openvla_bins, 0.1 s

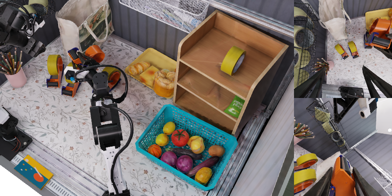R -293 -166 1334, -64 -74 20, 55 -63 -55, 46. L -448 -218 1276, 24 -1 97, 79 58 -19, 84. Camera 1248, -1 -59 -81

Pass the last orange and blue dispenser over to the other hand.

128 128 128 128 128 128 15 139 132 127 126 133 136 219
